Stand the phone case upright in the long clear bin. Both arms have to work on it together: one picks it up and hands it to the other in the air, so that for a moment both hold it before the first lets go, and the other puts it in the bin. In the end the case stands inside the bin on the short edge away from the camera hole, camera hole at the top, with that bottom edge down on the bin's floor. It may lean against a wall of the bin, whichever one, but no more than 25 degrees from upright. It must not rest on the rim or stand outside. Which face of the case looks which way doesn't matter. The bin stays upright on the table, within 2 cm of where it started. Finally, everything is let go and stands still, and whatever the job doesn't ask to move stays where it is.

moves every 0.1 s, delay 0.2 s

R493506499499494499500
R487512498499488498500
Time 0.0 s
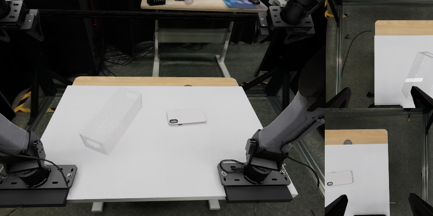C544 R583564389501590545600498502092 L403566382502590543600497502092

R473524496497476497500
R462529495498466496500
R450535494499455496500
R443539494500448496500
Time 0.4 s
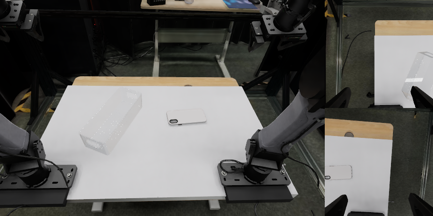C544 R577573387496593537598496520092 L403566382502590543600497502092

R440543495500444497500
R439544495500442498500
R441545496500442498500
R441549497498441498500
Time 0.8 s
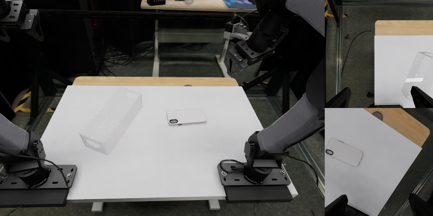C544 R560589383484596524574495567092 L403566382502590543600497502092

R444554497496442498500
R447556496496443498500
R456554496497450500500
R462552496497457501500
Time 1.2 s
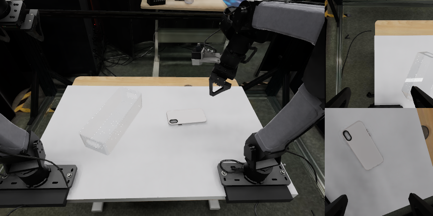C544 R543608381481598506524498597092 L403566382502590543600497502092

R473544497499472503500
R480538497499484504500
R486529497500492504500
R488523498500496504500
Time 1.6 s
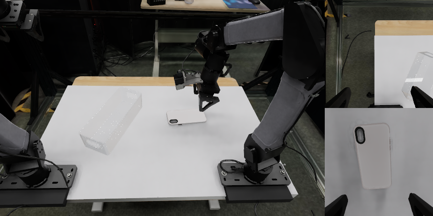C544 R535624380483598498490501600092 L403566382502590543600497502092

R490516497499497504500
R492512496498498504500
R493507495497498503500
R494505493496498503500
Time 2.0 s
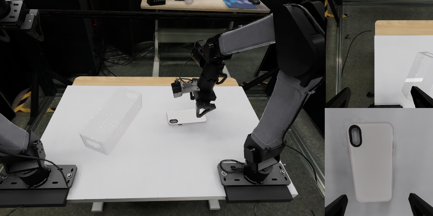C544 R533629382481598500488498599092 L403566382502590543600497502092

R495504491495498503500
R495503490495498502500
R495503490495498502500
R496503490495498502500
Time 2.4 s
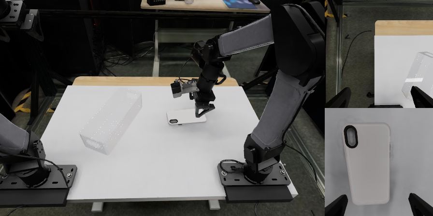C544 R533630382481598501488496599092 L403566382502590543600497502092

R496503490495499502500
R497502491496499502500
R499501492497499501500
R500501494
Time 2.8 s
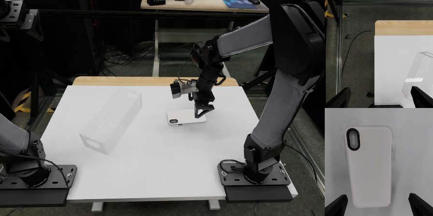C544 R532630381479598499487498599092 L403566382502590543600497502092

R501500496
R502500497
R502500498
hold
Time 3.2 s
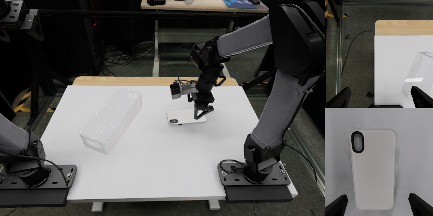C544 R532631380478598497486500599092 L403566382502590543600497502092

hold
hold
hold
hold
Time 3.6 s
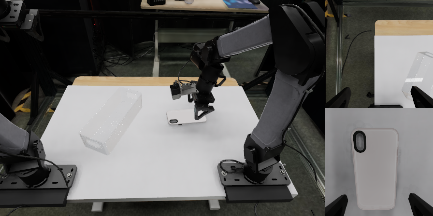C544 R532631380479598496486501599092 L403566382502590543600497502092

R500507499
R499514497
R498514498
R495511504
R493505510504500501500
R494502511505500501500
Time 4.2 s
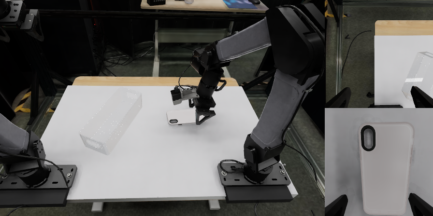C544 R533635376480598492485505599092 L403566382502590543600497502092

R495501510504500501500
R496500510504501501500
R496500509504501501500
R496500509504501501500
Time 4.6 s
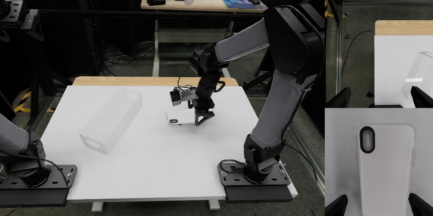C544 R532635376480598493485504599092 L403566382502590543600497502092

R496502508503501501500
R497504506
R498505503
R499506502
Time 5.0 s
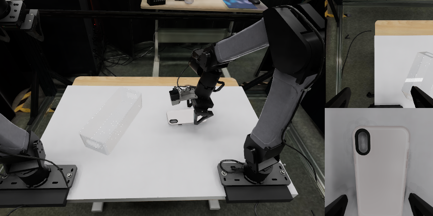C544 R531636378479598495484501599092 L403566382502590543600497502092

R499506500
R499507499
R500505500
R500503500
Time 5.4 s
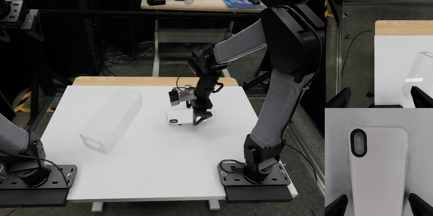C544 R531637378479598496484501599092 L403566382502590543600497502092

hold
hold
hold
hold
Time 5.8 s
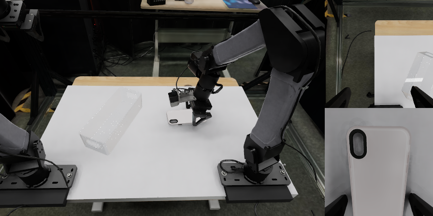C544 R531638378479598496484501599092 L403566382502590543600497502092

R501501500500501500460
R501500500500501500460
R500500500500500500460
R501500500500500500460
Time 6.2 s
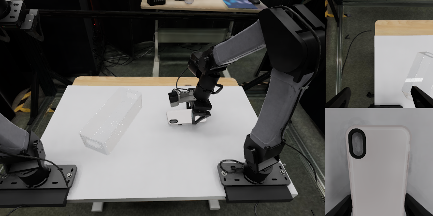C544 R531638378479598496485501599074 L403566382502590543600497502092

R500500500500500500460
hold
R499491500
R497482500
R487467500501502507490 L509501502500502497462
R477452500501504515490 L518502505499503495462
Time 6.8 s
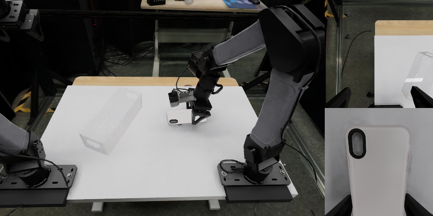C544 R531638378479598496485501599074 L403566382502590543600497502092

R459439500503507527490 L536505508498506489481
R445433498503508535490 L552507511496508484500
R434435496502509540490 L569509508493510479500
R427438497501509542490 L579509505491510476500
